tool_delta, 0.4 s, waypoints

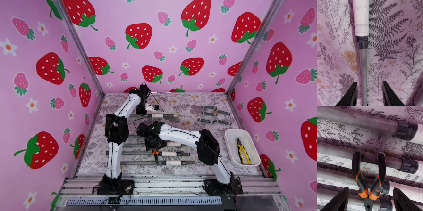R -38 817 347, -5 99 13, 98 2 20, 69. L -130 789 592, -2 98 18, 0 18 -98, 38. Camera 894, -1 77 64, 100 2 0

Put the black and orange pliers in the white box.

R500498513497503500501 L500500500500500500499
